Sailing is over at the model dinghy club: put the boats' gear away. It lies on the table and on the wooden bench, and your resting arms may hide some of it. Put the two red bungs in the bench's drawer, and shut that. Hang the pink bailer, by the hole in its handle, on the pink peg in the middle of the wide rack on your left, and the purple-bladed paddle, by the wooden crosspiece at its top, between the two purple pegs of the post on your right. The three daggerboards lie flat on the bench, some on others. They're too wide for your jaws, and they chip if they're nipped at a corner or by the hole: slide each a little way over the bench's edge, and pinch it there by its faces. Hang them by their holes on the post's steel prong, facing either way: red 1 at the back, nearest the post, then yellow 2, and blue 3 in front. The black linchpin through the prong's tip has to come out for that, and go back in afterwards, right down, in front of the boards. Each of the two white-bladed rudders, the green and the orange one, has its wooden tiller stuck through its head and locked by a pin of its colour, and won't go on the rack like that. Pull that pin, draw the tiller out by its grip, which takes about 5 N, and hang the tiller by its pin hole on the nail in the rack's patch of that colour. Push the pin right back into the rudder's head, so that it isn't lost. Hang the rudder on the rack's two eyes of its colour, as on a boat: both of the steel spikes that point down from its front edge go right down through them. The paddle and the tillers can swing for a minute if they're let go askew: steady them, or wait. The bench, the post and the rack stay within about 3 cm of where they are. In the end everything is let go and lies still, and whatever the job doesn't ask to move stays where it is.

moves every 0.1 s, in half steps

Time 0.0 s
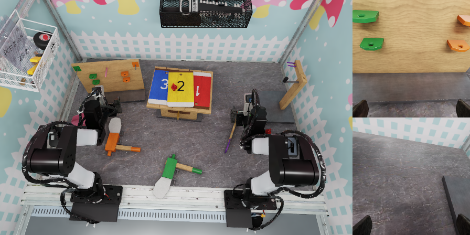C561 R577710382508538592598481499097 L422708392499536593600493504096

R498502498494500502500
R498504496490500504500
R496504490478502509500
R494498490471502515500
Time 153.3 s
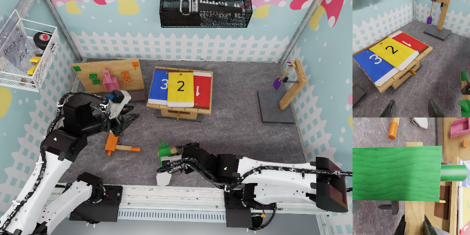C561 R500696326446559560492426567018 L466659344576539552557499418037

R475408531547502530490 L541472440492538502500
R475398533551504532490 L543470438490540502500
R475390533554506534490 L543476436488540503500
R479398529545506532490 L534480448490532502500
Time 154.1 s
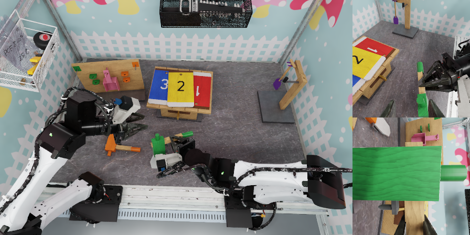C561 R495684333442530576496406534018 L474653331586541529534495406037

R493406522536514532490 L507490488498508500500
R495412518529514531490 L506494492498506500500
R499416516525512531490 L504492494
R501420514523512529490 L504492496
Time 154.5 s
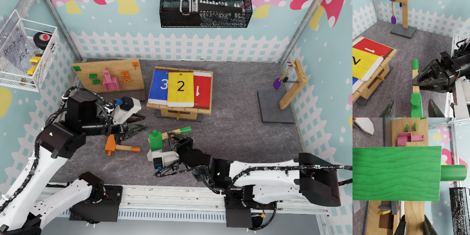C561 R493679335444519580499403523018 L475653331587542527532495405037

R502426510519510529490 L504492496
R504430510517510529490 L504492496
R504430508517510529490 L502492496
R504432508515508527490 L502492496
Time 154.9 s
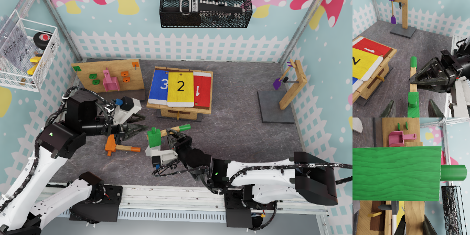C561 R492677336445513582501401517018 L475653330587542527532495405037

R506438506513508525490 L502492496
R508442504509506526490 L502492496
R508446504507506526490 L502492498
R506448502507504526490 L504492498
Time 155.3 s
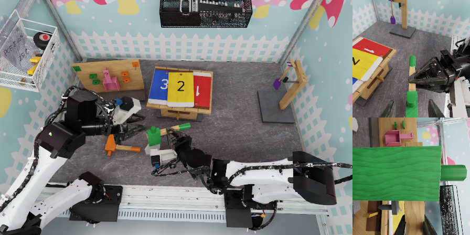C561 R492675336446511583502401514018 L475653330587542527532495405037

R506450502507504526490 L502496498
R508450502505504526490
R508452502505504524490
R508452502505504524490
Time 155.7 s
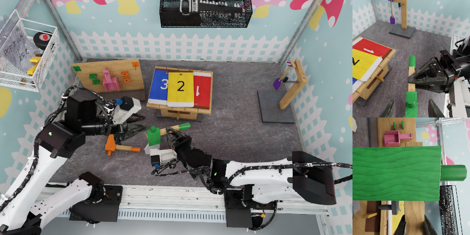C561 R492675336446510583502401514018 L475653330587542526531495405037

R508452502505504524490
R508452502505504524490
R508452502505504524490
R508452502505504524490
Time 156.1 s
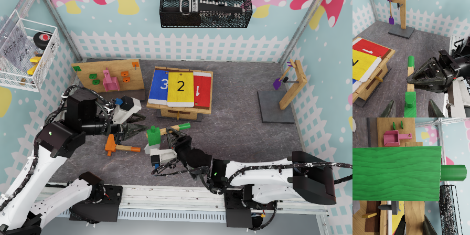C561 R492675337446510583503401514018 L475652330587542526530494405037

R508454502505504524490
R506460500505504520490
R506468500503502516490
R504476500503500512490
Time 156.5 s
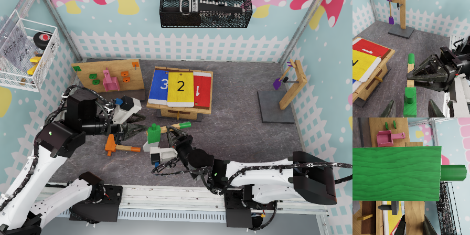C561 R492672337447506584508401512018 L475652330587542525530494405037

R504480500502500510490
R504480500500500510490
R504482500500500510490
R502482500500500510490
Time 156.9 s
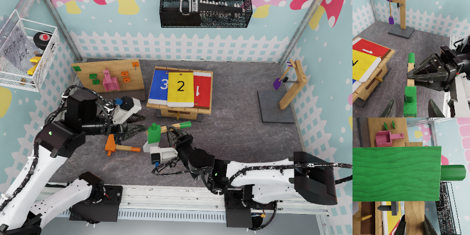C561 R492671337446505584509401512018 L475652330587542525530494405037

R502484500500500508490
R502486500500500508490
R502486500500500508490
R502486500500500508490
R502486500500500508490
R502486500500500508490
R502486500500500508490
R502486500500500508490
R502490500500500506490
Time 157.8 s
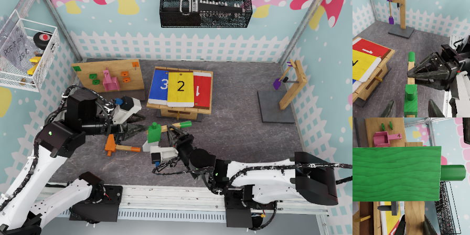C561 R493670337446504584512401512018 L475652330587542525530494405037

R500494500
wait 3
L504504502
L508506504
L516514507
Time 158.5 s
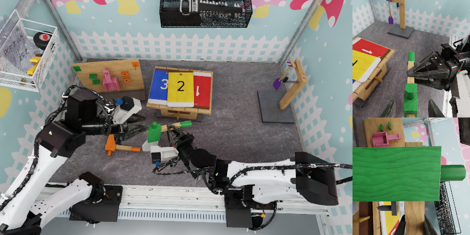C561 R493669337446503584513401512018 L476652329587542525530494405037

L525520511502500500500
L521522513
L517526515
L515524517502494500500
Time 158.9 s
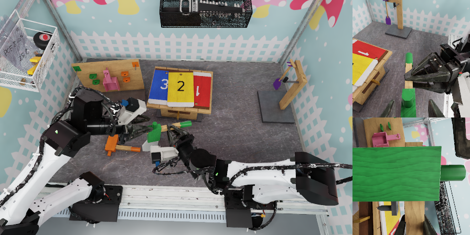C561 R493669337446503584513401512018 L479654330588542523528495404037

L517522515
L515520513
L513520513
L513522513
